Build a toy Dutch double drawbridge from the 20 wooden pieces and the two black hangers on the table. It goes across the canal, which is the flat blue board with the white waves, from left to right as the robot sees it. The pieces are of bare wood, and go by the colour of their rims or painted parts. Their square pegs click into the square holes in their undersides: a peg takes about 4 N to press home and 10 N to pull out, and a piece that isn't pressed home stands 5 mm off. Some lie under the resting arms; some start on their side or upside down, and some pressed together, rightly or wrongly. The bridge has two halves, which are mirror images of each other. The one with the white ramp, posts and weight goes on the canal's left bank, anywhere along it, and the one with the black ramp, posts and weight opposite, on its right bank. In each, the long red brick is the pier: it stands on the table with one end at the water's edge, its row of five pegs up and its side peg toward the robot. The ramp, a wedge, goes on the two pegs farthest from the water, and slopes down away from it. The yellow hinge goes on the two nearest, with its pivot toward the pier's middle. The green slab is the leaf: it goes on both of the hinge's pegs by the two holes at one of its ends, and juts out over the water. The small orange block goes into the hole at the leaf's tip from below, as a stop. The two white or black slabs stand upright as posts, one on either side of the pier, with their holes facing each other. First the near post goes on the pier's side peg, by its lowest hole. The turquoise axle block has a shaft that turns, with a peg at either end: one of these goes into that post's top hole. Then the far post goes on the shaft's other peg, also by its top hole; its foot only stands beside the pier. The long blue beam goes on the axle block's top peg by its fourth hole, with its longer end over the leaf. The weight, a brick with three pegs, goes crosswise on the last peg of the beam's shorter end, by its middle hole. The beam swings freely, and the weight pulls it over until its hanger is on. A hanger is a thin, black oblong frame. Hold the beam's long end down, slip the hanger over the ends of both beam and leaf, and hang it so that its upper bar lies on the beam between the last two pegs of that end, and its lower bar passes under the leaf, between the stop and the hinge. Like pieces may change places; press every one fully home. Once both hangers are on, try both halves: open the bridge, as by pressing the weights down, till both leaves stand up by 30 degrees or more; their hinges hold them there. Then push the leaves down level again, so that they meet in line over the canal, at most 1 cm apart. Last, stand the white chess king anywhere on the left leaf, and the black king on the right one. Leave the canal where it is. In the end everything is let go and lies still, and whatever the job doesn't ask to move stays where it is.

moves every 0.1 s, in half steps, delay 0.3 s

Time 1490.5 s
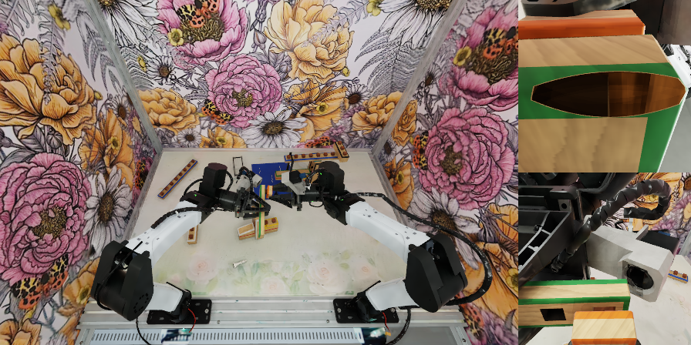C550 R512652353402516509506485599030 L511651337597512478508402482038

R501510484499492499490 L487500532500484506500
R501510484499492499490 L489500534500484506500
R501510484499492499490 L489500534500484506500
R501508487499494499490 L489500534500484506500
R501508490 L489500534500484506500
R501506493 L489500534501484504500
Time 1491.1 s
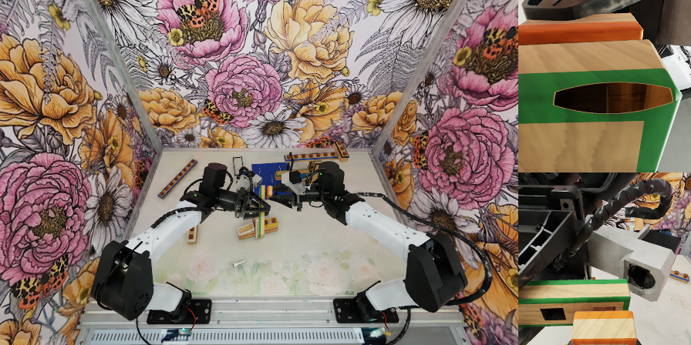C550 R512652352402516508505485599031 L511651337597512478508402483038

R501506496 L489498534501484504500
R500506497 L489498534501484504500
R500506497 L489498534501484504500
R500506497 L489498534501484504500
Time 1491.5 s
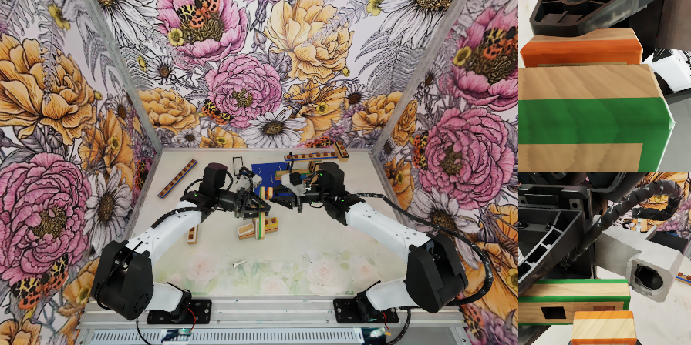C550 R512653351402516506504485599031 L511651337597512478508402483038

R500506497 L489500534501484504500
R500506497 L491500531501486504500
R500504500 L496500524501488504500
R500504500 L499500521501490504500
L497500520501490504500
L497500520501490504500
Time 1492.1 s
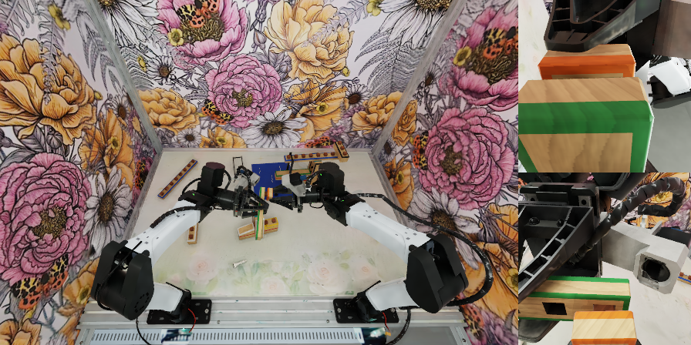C550 R512653351402516506504485599031 L510651338597512480509402483038

L497500520501490504500
L497500520501490504500
L497500520501490504500
L499500518501492504500
L499500513500494503500
L501502507
hold
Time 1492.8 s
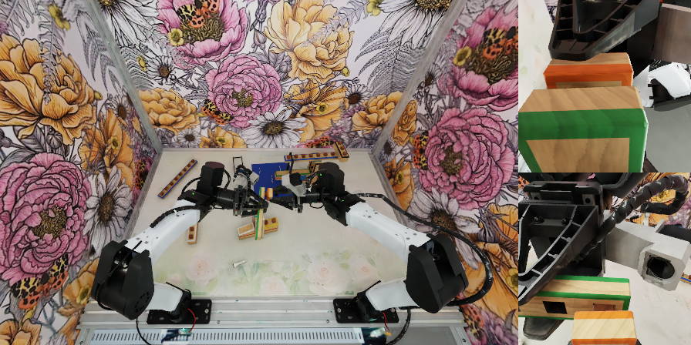C550 R512653351402516506503485599031 L509651340598513483510402483038

hold
hold
L500502503501498501462
L500504503501498501462
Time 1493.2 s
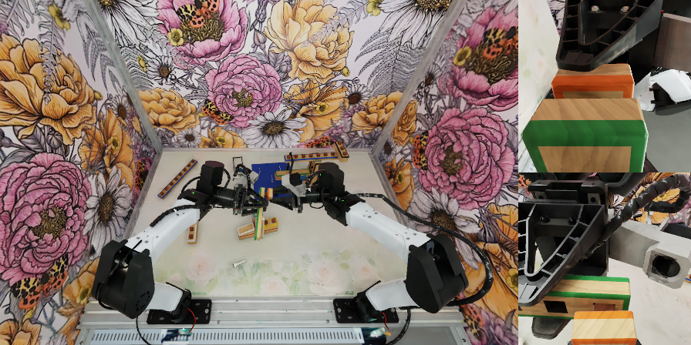C550 R512653351402517506503485599031 L509651341598514483511402484038

R500504500 L500502500504500499470
L500504500504500499470
L500504500504500499470
L500504500
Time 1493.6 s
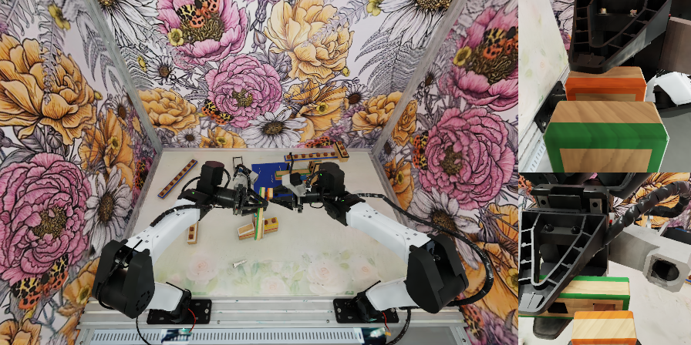C550 R512653351402516506503485599031 L509652341598515484512402485030

hold
L500504500
hold
hold
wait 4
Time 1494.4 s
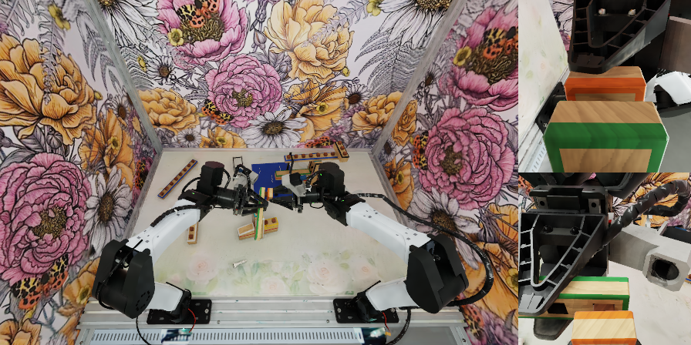C550 R512653351402517506504485599031 L509652341598514484512402483031

R486492494503500500490 L503502494497502500490
R475482489506502500490 L509504492496504501490
R472476486507500501490 L510504490494504503490
R475470483507496504490 L511504489496506501490
R476468479508492506490 L513506487494506503490
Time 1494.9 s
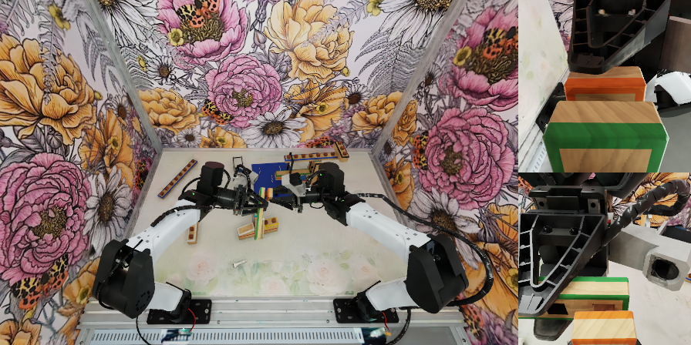C550 R511653351402517507505485599031 L509653341598514485512402483031

R475464477510488507490 L514506486493508501490
R475464477510484507490 L514506486493508501490
R475464477511480506490 L514506486493508501490
R475464477511484511490 L514506486493508501490
